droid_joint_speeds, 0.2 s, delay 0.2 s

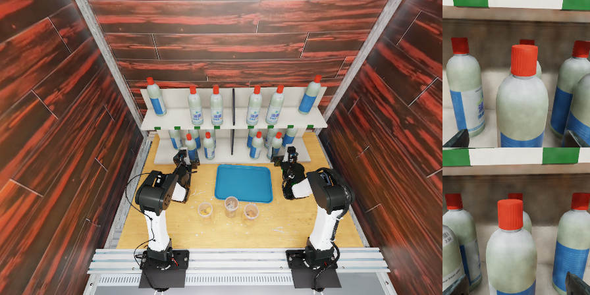R joints 8 114 38 82 3 0, 481 -247 163, 99 8 9, 9 -100 0, 81. L joints -12 115 36 83 -12 0, 472 242 155, 100 0 8, 0 -100 2, 81. Camera -107 63 902, 63 1 -78, 0 -100 -1

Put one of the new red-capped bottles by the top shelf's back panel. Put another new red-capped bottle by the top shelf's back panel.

[0.02, 0.13, 0.04, 0.12, 0.03, 0.00, 0.12, -0.02, 0.10, 0.04, 0.15, -0.03, 0.02, 0.12]
